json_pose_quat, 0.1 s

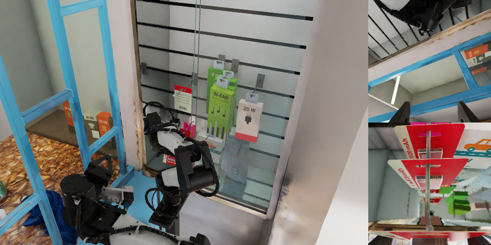R 79 -357 115, 0 -70 -71, -100 2 -2, 79. L 122 9 299, 24 -97 3, 44 8 -90, 53. Camera -343 515 847, 33 -78 -53, -92 -39 0
{"right": {"position": [0.079, -0.357, 0.115], "rotation": [0.263, 0.646, -0.663, 0.273], "gripper": 0.079}, "left": {"position": [0.122, 0.009, 0.299], "rotation": [0.247, 0.074, 0.693, -0.673], "gripper": 0.053}}

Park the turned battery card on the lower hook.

{"right": {"position": [0.081, -0.358, 0.115], "rotation": [0.262, 0.649, -0.660, 0.273], "gripper": 0.068}, "left": {"gripper": 0.054}}
